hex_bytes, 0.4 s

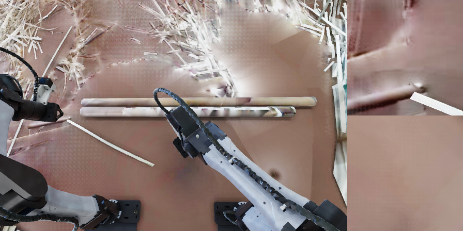R 26 645 104, -13 98 15, 79 1 61, 40. L -464 633 207, -5 97 22, 99 7 -9, 40. Camera 713, -3 96 29, 100 3 0

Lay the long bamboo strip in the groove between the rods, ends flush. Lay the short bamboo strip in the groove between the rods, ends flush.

9605818708738AE6B893382C6238388258B4844931
